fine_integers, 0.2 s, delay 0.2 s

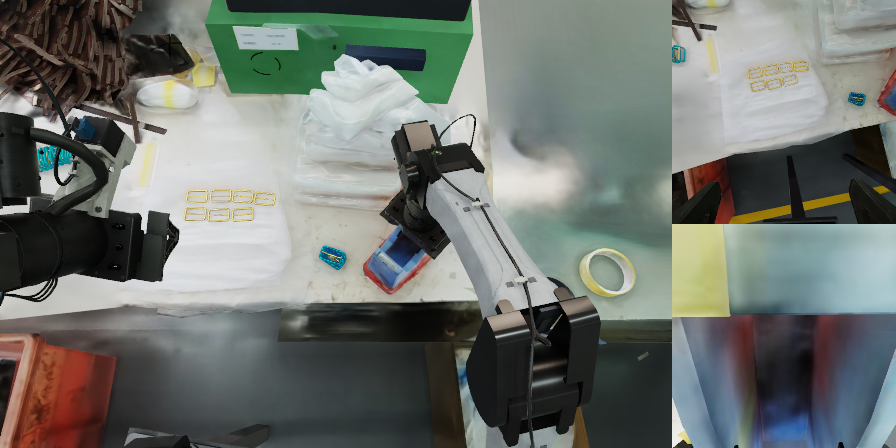R 424 -88 57, 6 -8 -100, -58 -82 2, 71. L 272 266 309, 47 -2 -88, -2 -100 1, 91. Camera 133 12 743, 39 6 -92, 15 -99 0
42411,-8832,5743,29427,-9293,1306,7091,27155,26631,30926,30325,-310,7649,9120

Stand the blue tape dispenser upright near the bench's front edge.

42131,-9247,5656,29540,-9166,1161,2620,27124,26616,30928,30320,-305,7640,9220
